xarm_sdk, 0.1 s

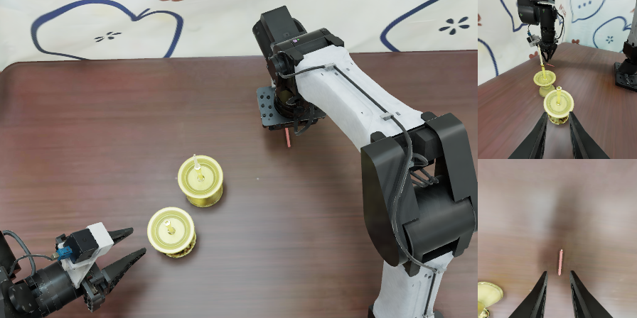R 376 -122 46, 9 -1 -100, 6 -100 1, 33. L 169 136 125, 46 -82 -33, -87 -49 1, 33. Camera 44 -10 825, 32 -3 -95, -9 -100 0
right.set_servo_cartesian([375.9, -122.4, 46.2, 179.4, -5.0, 3.6])
right.set_gripper_position(299)
left.set_servo_cartesian([169.5, 136.1, 125.5, 179.0, -70.5, -59.4])
left.set_gripper_position(301)

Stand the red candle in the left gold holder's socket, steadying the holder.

right.set_servo_cartesian([375.9, -128.7, 34.9, 179.5, -2.9, 1.4])
right.set_gripper_position(309)
left.set_servo_cartesian([169.3, 136.0, 126.1, 178.6, -70.7, -58.8])
left.set_gripper_position(307)
